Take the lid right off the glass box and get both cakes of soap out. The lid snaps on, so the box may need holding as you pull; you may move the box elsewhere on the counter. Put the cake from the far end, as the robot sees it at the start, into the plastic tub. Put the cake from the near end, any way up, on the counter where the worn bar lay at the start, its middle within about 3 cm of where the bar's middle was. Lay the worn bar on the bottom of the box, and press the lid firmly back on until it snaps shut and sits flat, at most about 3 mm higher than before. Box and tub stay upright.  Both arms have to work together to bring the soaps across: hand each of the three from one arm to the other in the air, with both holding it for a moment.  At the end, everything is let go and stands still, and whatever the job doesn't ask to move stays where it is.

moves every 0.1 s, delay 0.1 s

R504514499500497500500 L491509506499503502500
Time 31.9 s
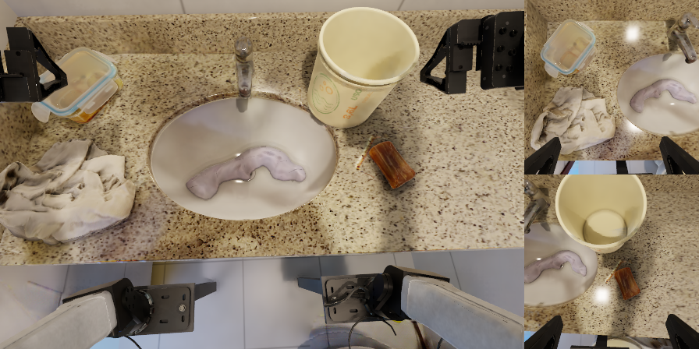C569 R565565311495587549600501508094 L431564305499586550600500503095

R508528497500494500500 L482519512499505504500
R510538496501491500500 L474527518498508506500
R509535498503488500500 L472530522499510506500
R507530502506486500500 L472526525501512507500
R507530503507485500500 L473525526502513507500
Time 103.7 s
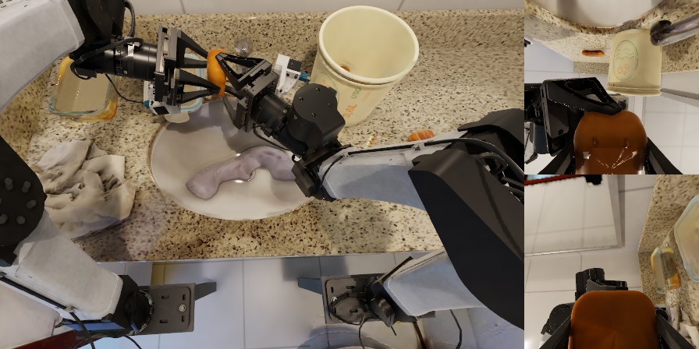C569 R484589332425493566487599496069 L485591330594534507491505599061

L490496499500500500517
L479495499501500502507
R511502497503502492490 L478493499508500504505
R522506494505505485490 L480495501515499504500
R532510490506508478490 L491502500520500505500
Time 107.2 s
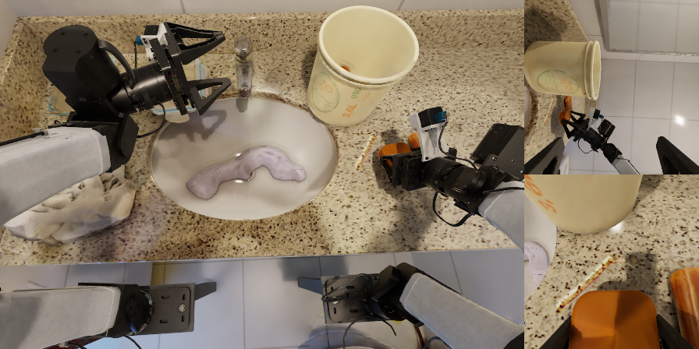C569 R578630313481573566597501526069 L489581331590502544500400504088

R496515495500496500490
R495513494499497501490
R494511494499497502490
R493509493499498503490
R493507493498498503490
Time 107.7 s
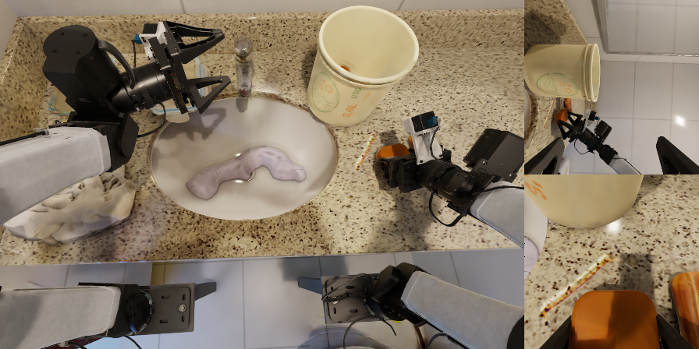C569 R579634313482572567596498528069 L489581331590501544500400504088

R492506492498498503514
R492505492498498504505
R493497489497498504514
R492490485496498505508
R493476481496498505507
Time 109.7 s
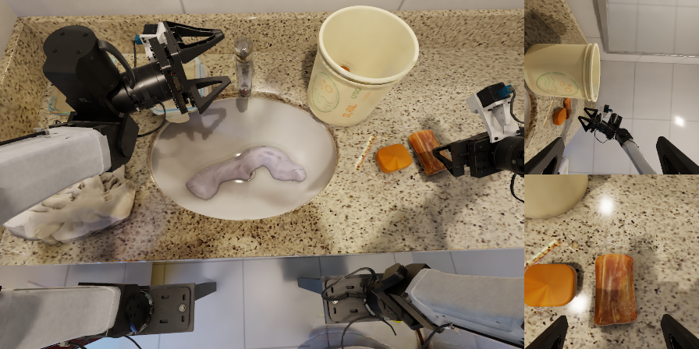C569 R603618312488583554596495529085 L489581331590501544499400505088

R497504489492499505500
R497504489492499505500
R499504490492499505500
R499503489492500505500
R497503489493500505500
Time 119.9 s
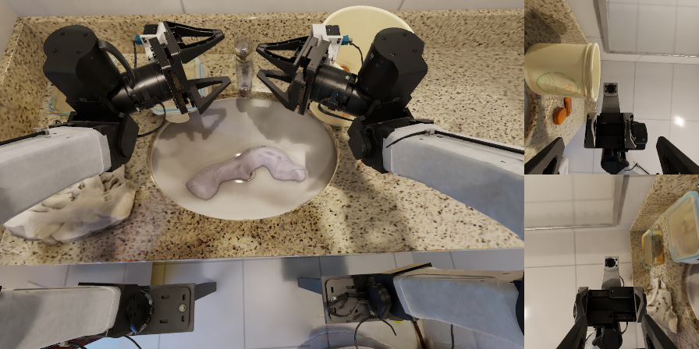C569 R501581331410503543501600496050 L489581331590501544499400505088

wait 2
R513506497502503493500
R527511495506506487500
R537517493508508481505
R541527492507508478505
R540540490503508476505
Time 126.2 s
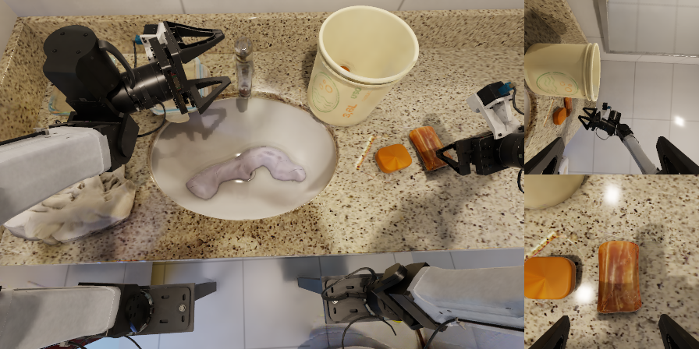C569 R604620312484587547595501530081 L489581331590501544499400505088

R502523509
R504518510
R505510513503499497500
R504511514504499497500
R502514512503499497500
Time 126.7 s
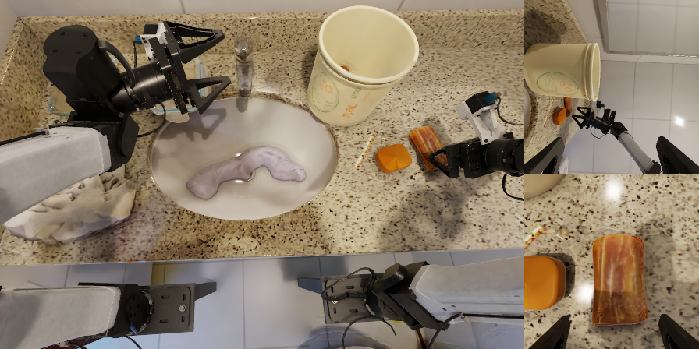C569 R605629313483587546596504529081 L489581331590501544499400505088

R500514510502499498500
R501511510502499497500
R502508510503499497500
R502507509503499498500
R501507509502499498500
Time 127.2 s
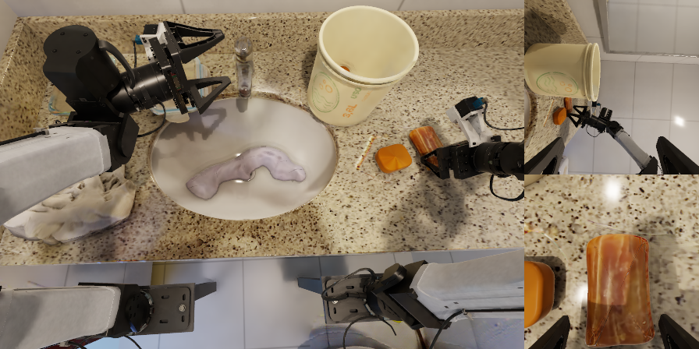C569 R604634314484587546596503529081 L489581331590501544499400505088

R501505508
R500505507
R500505507
R500504506
R499503506
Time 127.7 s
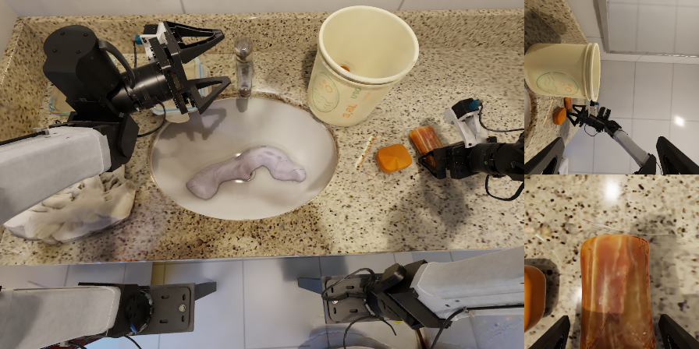C569 R604636315484587546596503529081 L489581331590501544499400505088

R500500505
R500500505
R499500505
R499500505
R499500504
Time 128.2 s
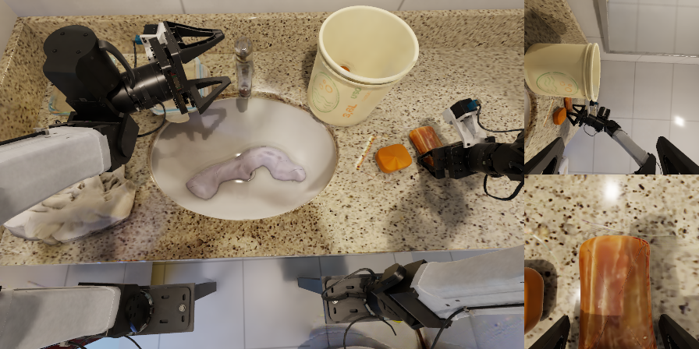C569 R604636316484587546596502529081 L489581331590501544499400505088

R500500502501499499468
R501500501501500500468
R500501500500500500483
R500501500500500500485
R500500500500500500485
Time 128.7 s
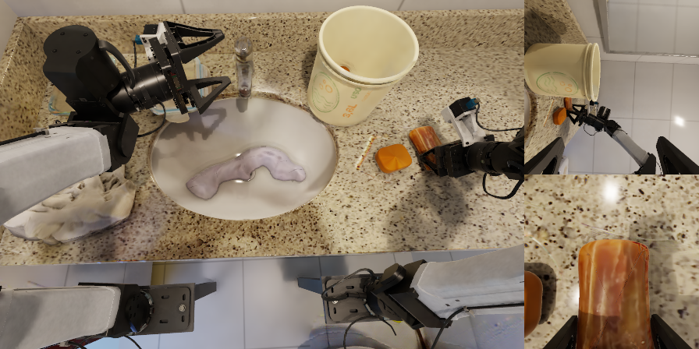C569 R604636317485587547596501529065 L489581331590501544499400505088

R500501500500500500485
R499480500
R499459500
R490448502499501504490
R481439505500502508490
R469447507500504512490
R458459505498506518490
R452467504498508521490
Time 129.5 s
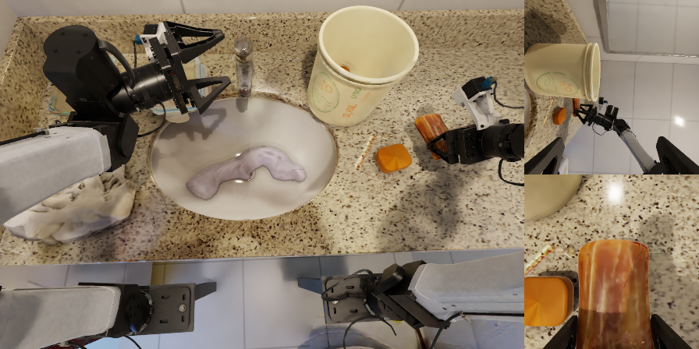C569 R598623318479587544596510527065 L489581331590501544499400505088

R452467506499509522490
R454463508501510521490
R455461510503510521490
R455462510504510520490
R454463508505511521490
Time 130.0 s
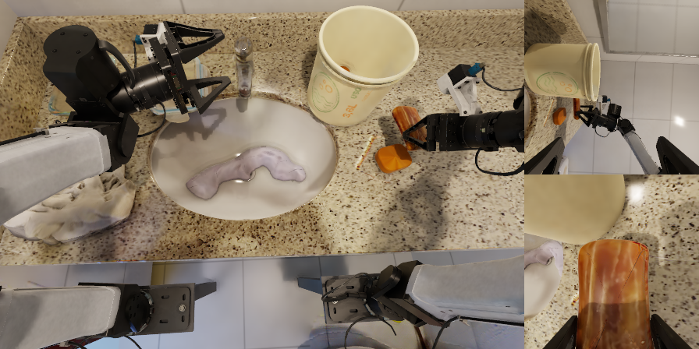C569 R581617320464583542593533516066 L489581331590501544499400505088

R453466506505510521490
R453466506506510521490
R455465509508510520490
R456464510510510519490
R457463510511509519490
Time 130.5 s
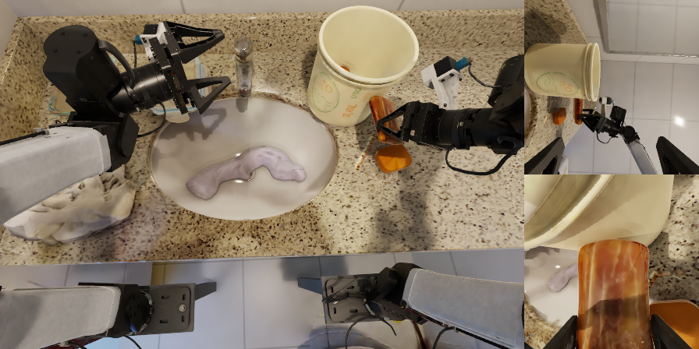C569 R563611319452574547585552505066 L489581331590501544499400505088

R457461512513509519490
R458460514513507520490
R458458515514506520490
R459457516514505520490
R459457516514504520490
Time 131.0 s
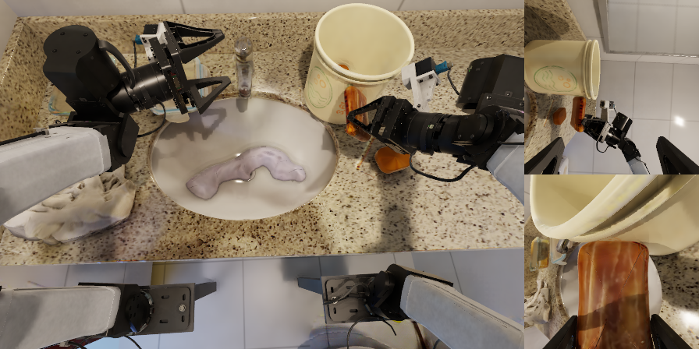C569 R546606320443561555573569500066 L489581331590501544499400505088

R459455517513502521490
R460454518512501522490
R460453518511500523490
R459453517510498523490
R458453517509497524490
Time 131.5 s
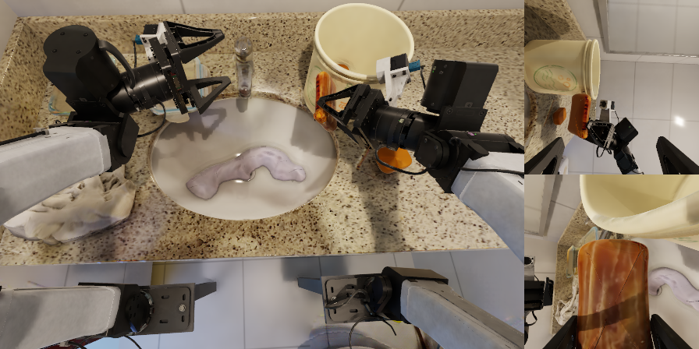C569 R530600323431545557554584499066 L489581331590501544499400505088

R458454517507495525490
R459456516505494526490
R460455515504494525490
R472458511506496519490
R477458509507496517490
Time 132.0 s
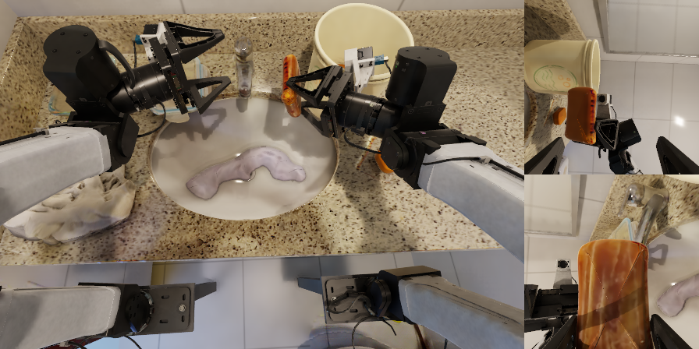C569 R514595327419528551530595494066 L489581331590501544499400505088

R480458509508496516490
R479461508507496515490
R479463507507495515490
R482461506508496514490
R485461506509497512490
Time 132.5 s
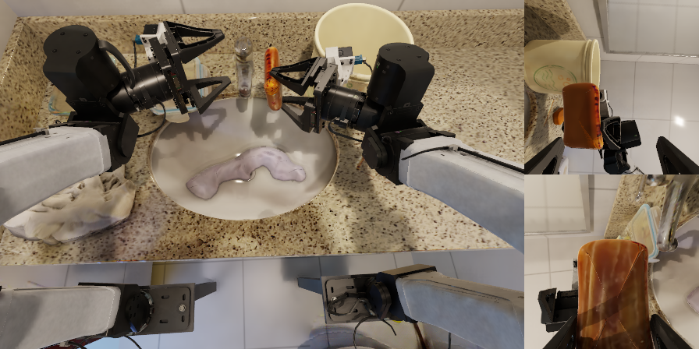C569 R507592328414518547515598489066 L489581331590501544499400505088

R488461506510497511490
R491463505511498508490
R492465505511498507490
R491464505511498507490
R490464506510498508490
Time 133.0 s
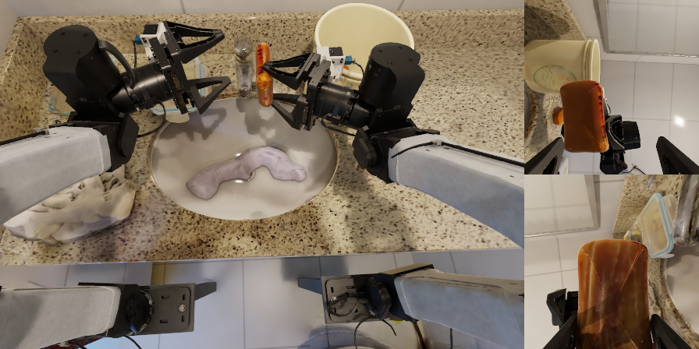C569 R504590329412513545508599486066 L489581331590501544499400505088

R490465506510498508490
R493464506512498507490
R495466505512499505490
R497467505512499504490
R497468505512499504490
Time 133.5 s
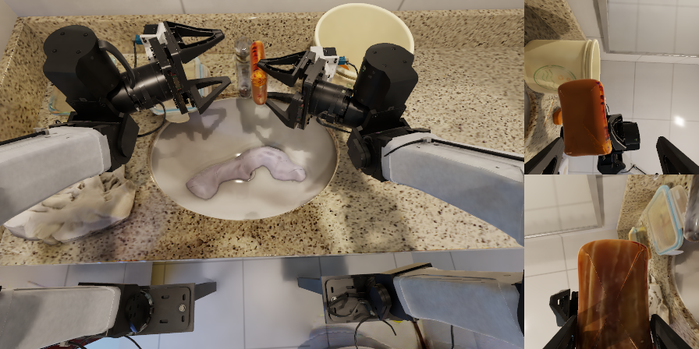C569 R502590329411510544504599484066 L489581331590501544499400505088

R498468505512499503490
R498468505513499503490
R498471504512500503490
R499480501509500502490
R500488499505500501490
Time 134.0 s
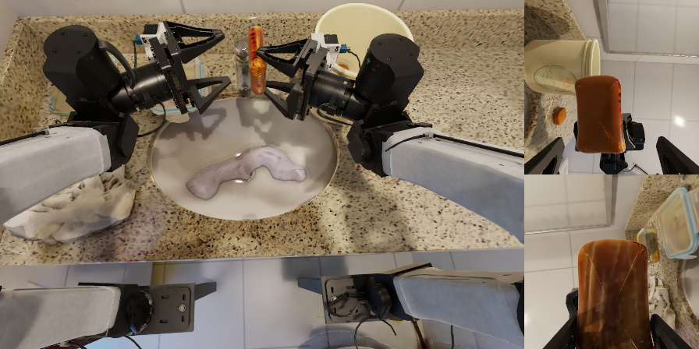C569 R501583331410504544501600492066 L489581331590501544499400505088

R500493499
R500495499
R501496499
R501497500
hold
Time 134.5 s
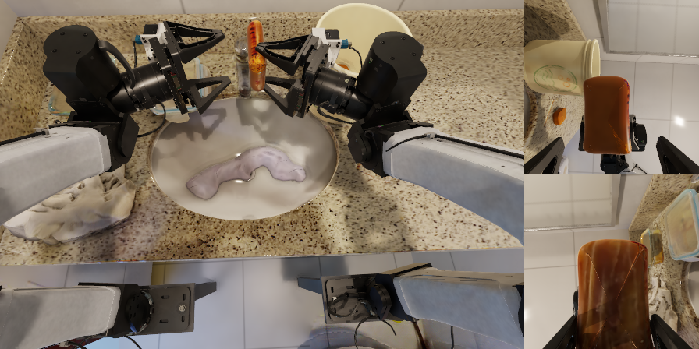C569 R501582330410503544500600494066 L489581331590501544499400505088

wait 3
L509501504
L518502507500499499500
L517501508
L515500509
L511497511501497499500
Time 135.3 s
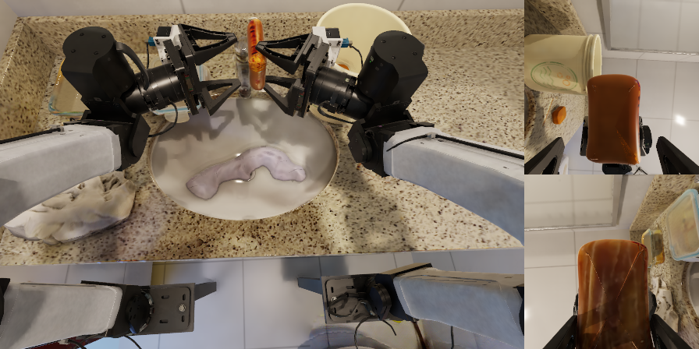C569 R501582330410503544500600494066 L494583331591502542499400506088

L513496512502498499500
L514497511
L511497509
L508497508
L508496508
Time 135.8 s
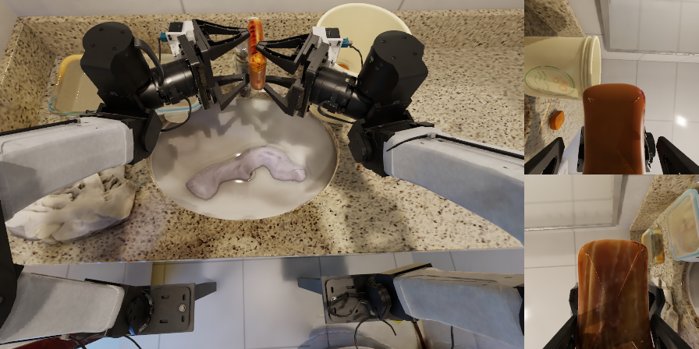C569 R501582330410503544500600495066 L498583334590501543499400505088

L506497507
L507498507
L507498507
L507498506
L505498505
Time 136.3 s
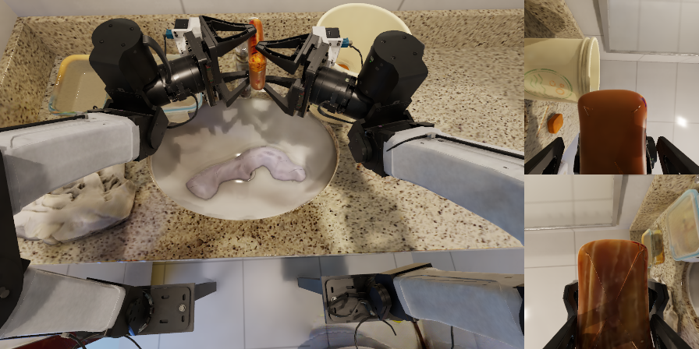C569 R501582330410503544501600495066 L501582336590501543499400504088

L502498504
L501499504
L501499503
L501499503
L501498502
L501498502
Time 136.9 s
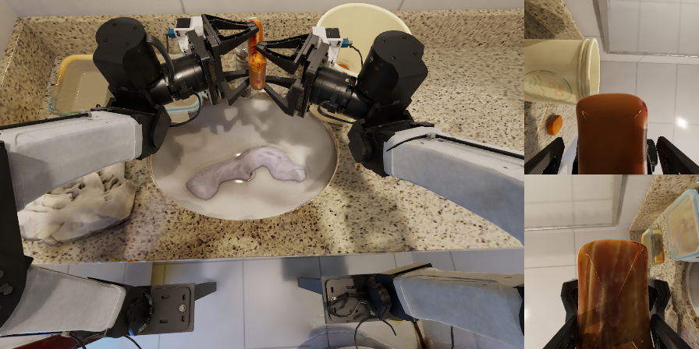C569 R501582330410503544501600494066 L501582337590501544499400504088

L501498501500499499462
L501499501500500499462
L501500500500500500480
L500500500500500500488
L500500499500500500488
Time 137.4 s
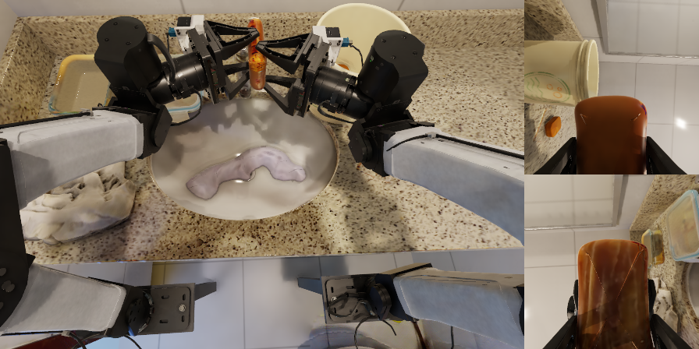C569 R501581330410503544501600495066 L501582337590501544499400504064

L500500499500500500488
R500501499499500500514
R500501499500500500513
R509499493499500500519
R518498487499500500508
R527498479499500498505 L485504503501498504490
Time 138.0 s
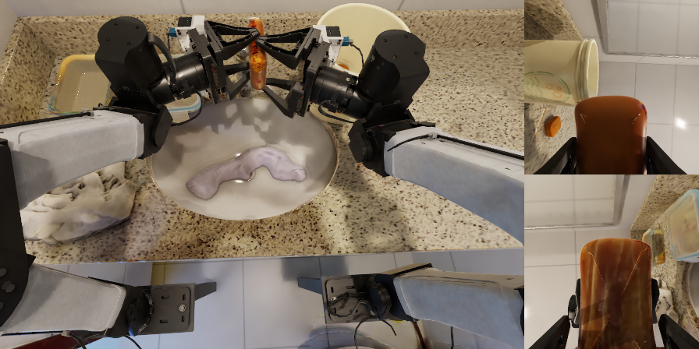C569 R502579329410501544500600497085 L502582337590500544498400504064

R533504476497500496500 L471508507502497509490
R532505477501502490500 L457512510502495513490
R528512479503503485500 L453509510504496516490
R524520482504505481500 L457503506506498517490
R523524486504507479500 L460499503507500517490
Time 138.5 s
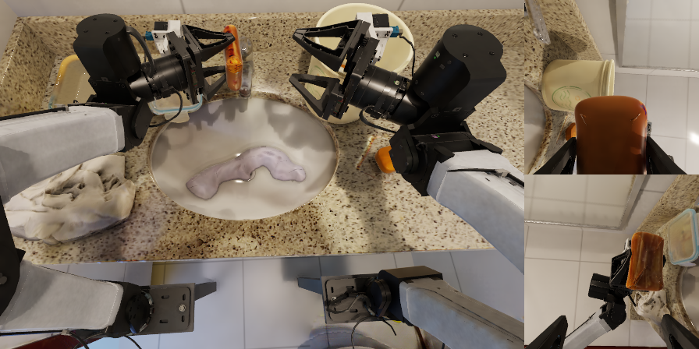C569 R516571322413504550510599510086 L487589343584514552511401508064

R522523489503508477500 L460500501507501517490
R523520492504509476500 L460503501505502518490
R525516494504510475500 L460505500504502518490
R526517493503510474500 L461506500503503518490
R527518492500510472500 L461510499502503518490
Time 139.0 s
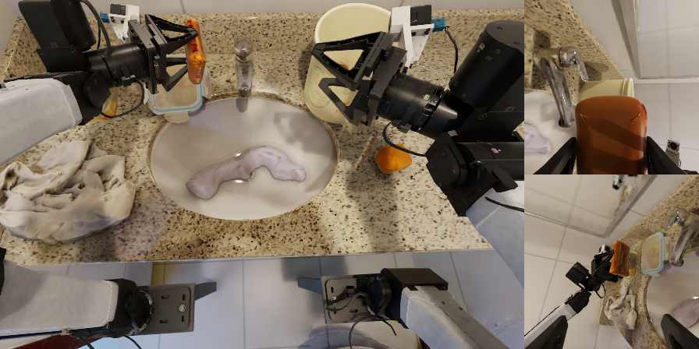C569 R524571318422518560537591521086 L469591347577529558533406504064

R528518492498510472500 L460514500500503519490
R530518491495509471500 L459519501498503519490
R531520490493508470500 L458521501497503520490
R531521490490506470505 L458521500496503521490
R531521489488505470500 L458520499496503521490
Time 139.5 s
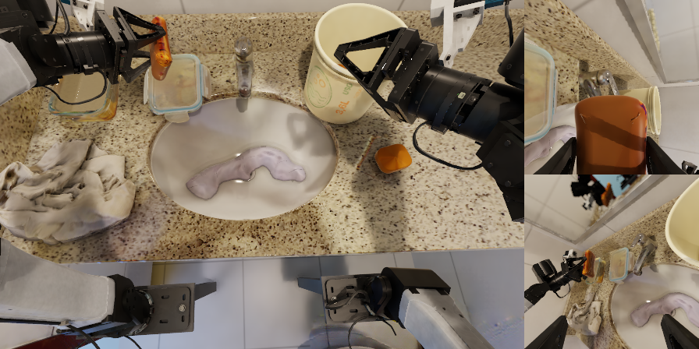C569 R534567317439538570567572520088 L452595352567546559554416504064

R532522489486504470500 L458519498495503521490
R532524488484503471500 L457518498494503522490
R534524486483503471500 L456518498493504522490
R534522485482502471500 L456518498493504523490
R535520484483502472500 L456519497492504523490
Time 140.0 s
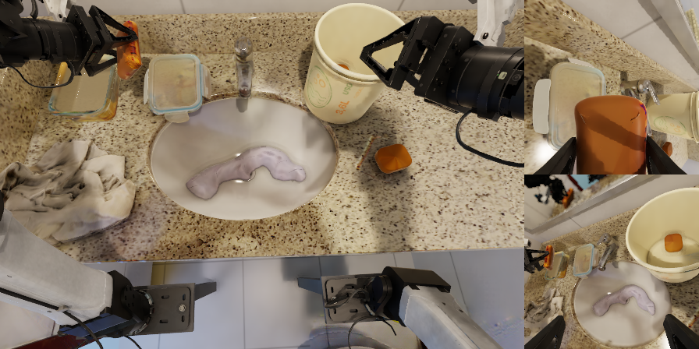C569 R545565315460560569588546512090 L434600356551565557576435506064

R536519484484501472500 L456520495491504523490
R532520484485501476500 L456521496490504523490
R527519485486501480500 L456521496489504524490
R524517486488501484500 L456523495489504525490
R522515487489502486500 L458524494488504524490
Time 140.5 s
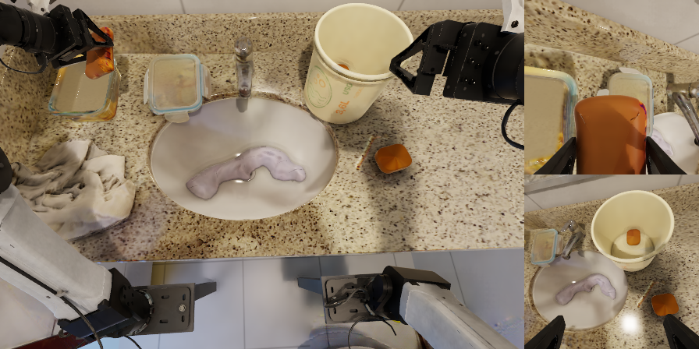C569 R556565312479574565598520508090 L417606360528582550592463509064

R517514490490502490500 L469519492490503517490
R516513491491502490500 L475516492491503513490
R517513491491502490500 L480513491493503511490
R520511491492502489500 L480512493494503510490
R521510491492503488500 L480512494494502510490
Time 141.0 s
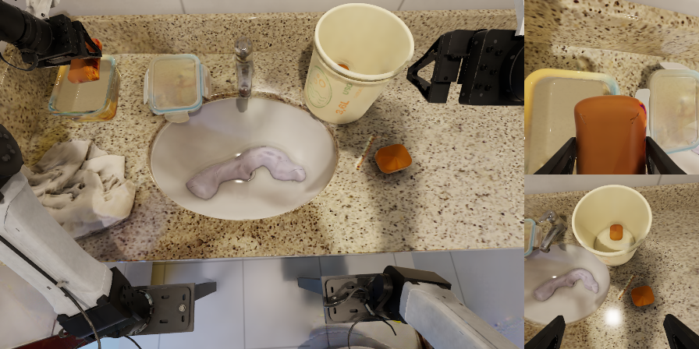C569 R562565310491577563600507506090 L408612360512589543598482509064

R515511492492502491500 L485509495495502507490
R509512494492501495500 L486509495495502506490
R506513495493501498500 L487508495495502506490
R504513495493501499500 L487507495495502506490
R503513496493501499500 L490506494496501504490
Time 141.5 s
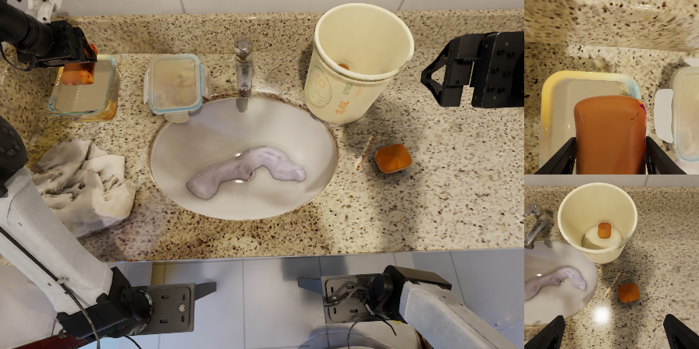C569 R565564310497578563600500505090 L403615361504592540599493508064

R502513496493501500500 L492506493496501503490
R501512496494501500500 L492507494496502503490
R501509497496501500500 L490508495496502504490
R500506498 L490509496496502504490
R500504498 L492507496497501503490
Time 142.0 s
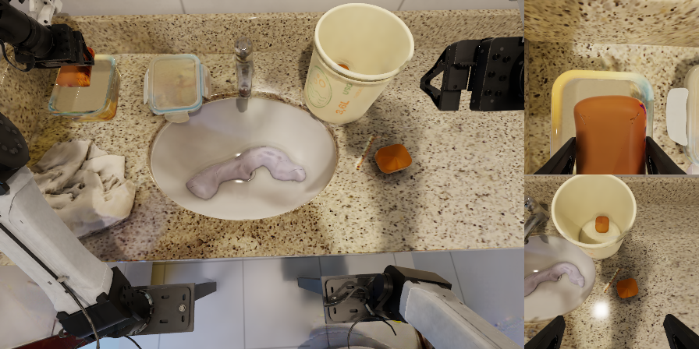C569 R566566309498581559600499504090 L401617360499593538600498507064

R500504499 L493503496
R500503499 L495501497
R499502500 L496501497
L497501497
L497501497
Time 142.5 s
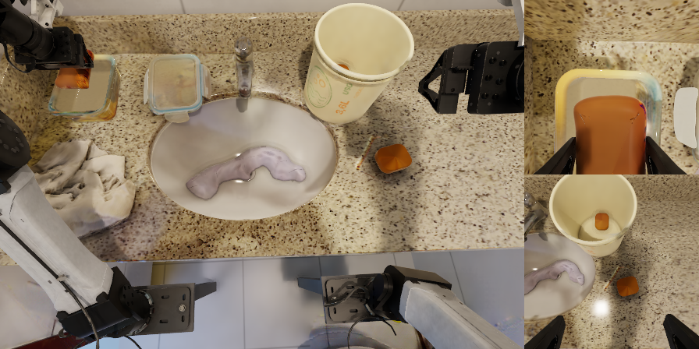C569 R566567308498581558600500504090 L400618360497593537600500507064

L497501497
L498501497
L500501497
L502501498
L502501499
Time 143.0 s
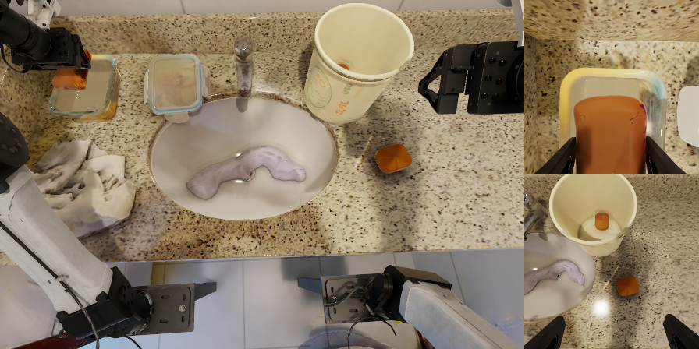C569 R566567308498581558600500504090 L399618360497593536600500507064

L502501499
L502500500
hold
hold
hold
hold
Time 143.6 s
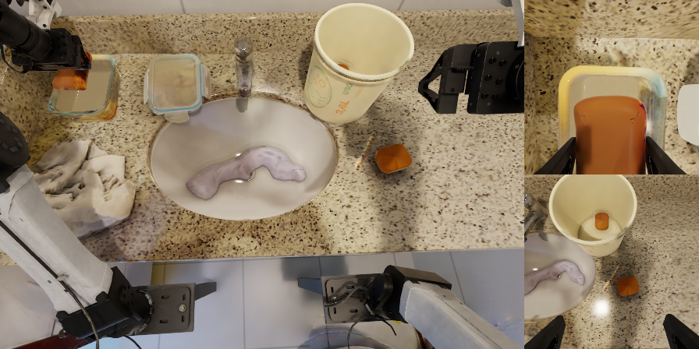C569 R566567308498581558600500504090 L399618359498593536600500506064

L502514499500502499490
L503528497500503499490
L503540497
L502542498
L498530504
L497522507504501501490
L498518505503500501490
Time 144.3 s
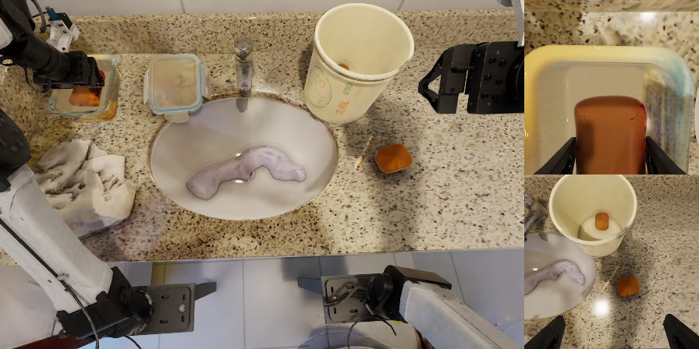C569 R566567308498581558600500504090 L400631358500594534600499504064

L498516503
L499514501
L499512500
L500510498
L500509498
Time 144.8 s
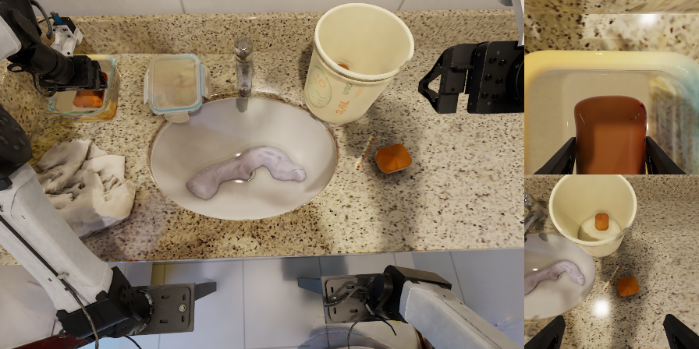C569 R566567308498581558600500504090 L400634359499593536600499504064

L500508497
L501508497
L501508497
L500506497499500499514
L500502499500500500506
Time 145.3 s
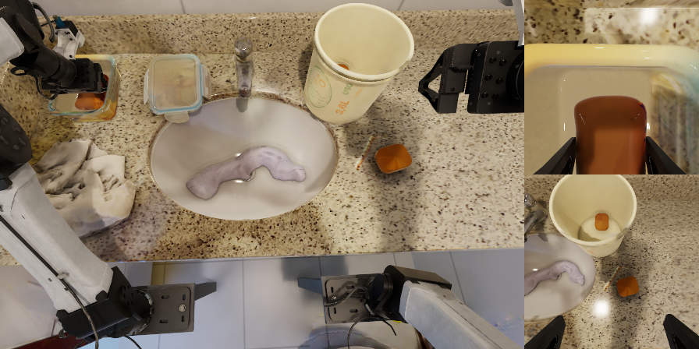C569 R566567308498581558600500504090 L400636358499594535600499504066

L499483500500500500508
L500466498
L500443498
L500425499
L512436490502500500500
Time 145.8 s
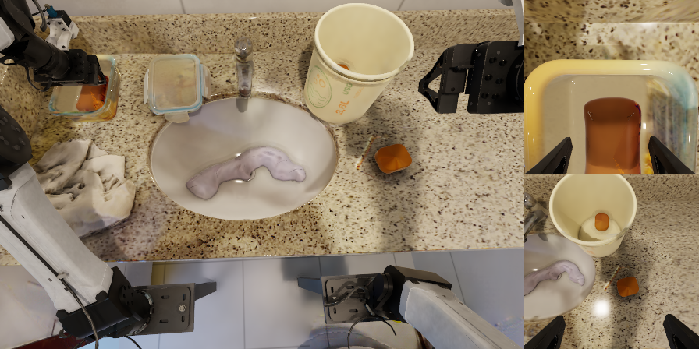C569 R566567308498581558600500504090 L399624361499593537600500504073

L525456479502500499500
L538481469501500498500
L543489475505500499500
L544490484509500500500
L541488489513499501500
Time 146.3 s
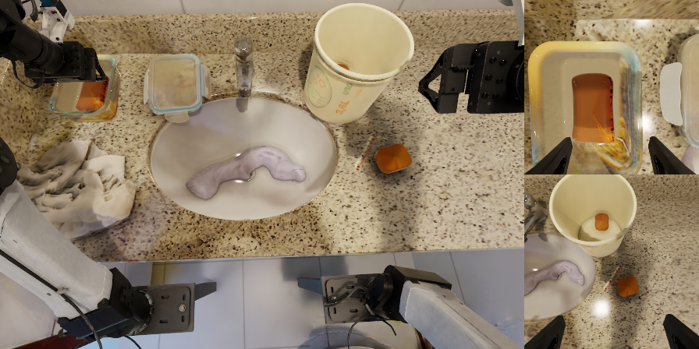C569 R566567308498581558600500504090 L411620350501593536600498502073

L536486493515498502500
L535485493515497502500
L534485494515497502500
L534487493515496503500
L533488492515496503505
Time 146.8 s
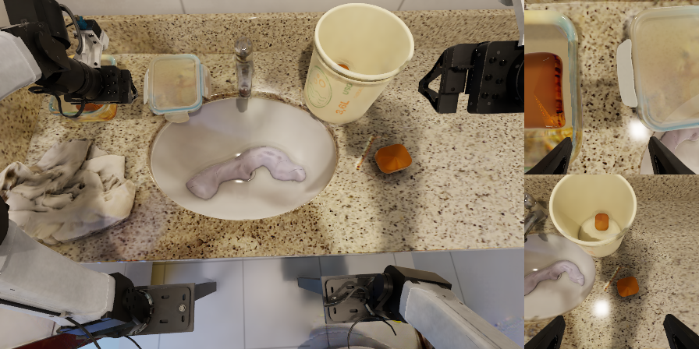C569 R566567308498581558600500504090 L428622343503589546600497500073

L531488493514495503505
L519486499512495502500
L513485502511495502500
L510486501511495502500
L511488497509495502500
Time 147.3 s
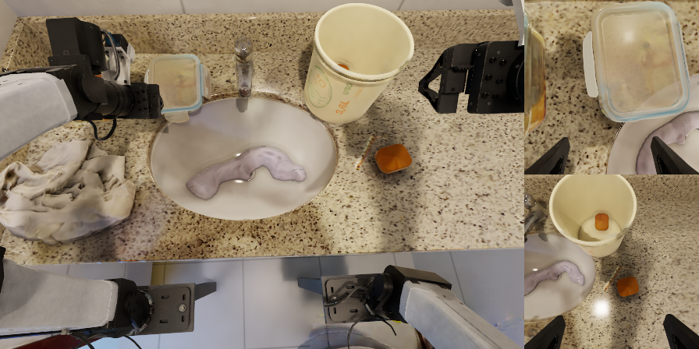C569 R566567308498581558600500504090 L438624339502584554600497501078

L514488496509496502500
L508486501508496502500
L505487501507496502500
L504488501507496502500
L505489498506496502500
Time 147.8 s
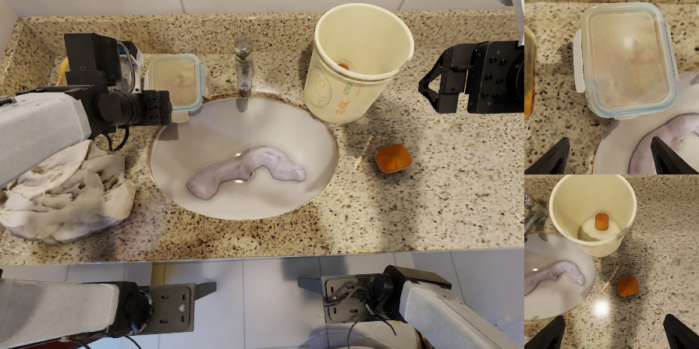C569 R566567308498581558600500504090 L443624337501582558600498501078

L504488499505497502500
L503487500506497502500
L503488500506497502500
L505489498506497502500
L505489499506497501500
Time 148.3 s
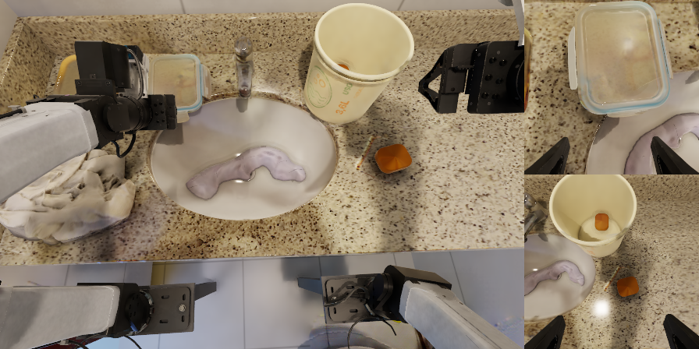C569 R566567308498581558600500504090 L446625335501581559600498501078

L502488500505497501500
L499487502505496501500
L498487503504496502500
L498487502504497502500
L498487502504497502500
